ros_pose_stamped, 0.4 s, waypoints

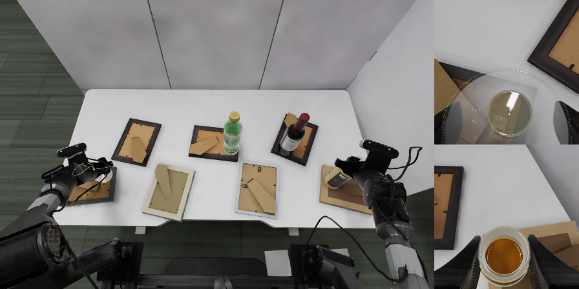R 272 -413 192, 63 -25 -74, -37 -93 0, 35. L 269 423 93, 41 18 -89, 41 -91 1, 75. Camera 3 -5 848, 44 2 -90, 3 -100 -1
right_pose: {position: {x: 0.2721, y: -0.4130, z: 0.1922}, orientation: {x: 0.915, y: -0.176, z: 0.357, w: 0.070}}
right_gripper: {position: 0.0350}
left_pose: {position: {x: 0.2688, y: 0.4235, z: 0.0933}, orientation: {x: -0.951, y: -0.204, z: -0.227, w: 0.045}}
left_gripper: {position: 0.0749}

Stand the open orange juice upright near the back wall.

right_pose: {position: {x: 0.2782, y: -0.4141, z: 0.2482}, orientation: {x: 0.905, y: -0.172, z: 0.382, w: 0.071}}
right_gripper: {position: 0.0319}
left_pose: {position: {x: 0.2716, y: 0.4249, z: 0.1376}, orientation: {x: -0.949, y: -0.206, z: -0.233, w: 0.048}}
left_gripper: {position: 0.0715}
